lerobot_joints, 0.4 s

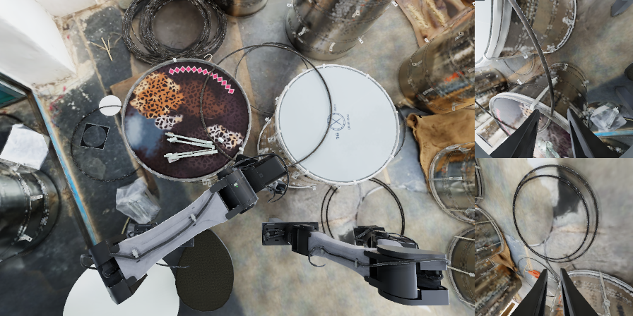R joints -94 108 36 5 -3 80, -9 -558 236, 4 -40 -92, -9 91 -40, 20. L joints -58 93 85 -65 -13 53, 222 -48 479, 34 -11 -93, -88 31 -36, 45. Camera 148 4 1110, 17 -5 -99, 0 -100 5
{"right_j1.pos": -94.5, "right_j2.pos": 107.8, "right_j3.pos": 36.2, "right_j4.pos": 5.2, "right_j5.pos": -3.5, "right_j6.pos": 80.1, "right_grip.pos": 22, "left_j1.pos": -58.4, "left_j2.pos": 92.6, "left_j3.pos": 84.6, "left_j4.pos": -64.8, "left_j5.pos": -13.0, "left_j6.pos": 52.9, "left_grip.pos": 48}

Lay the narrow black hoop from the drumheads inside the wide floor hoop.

{"right_j1.pos": -94.4, "right_j2.pos": 107.7, "right_j3.pos": 36.0, "right_j4.pos": 5.1, "right_j5.pos": -3.5, "right_j6.pos": 80.1, "right_grip.pos": 21, "left_j1.pos": -58.4, "left_j2.pos": 93.9, "left_j3.pos": 84.4, "left_j4.pos": -63.5, "left_j5.pos": -13.4, "left_j6.pos": 51.4, "left_grip.pos": 48}
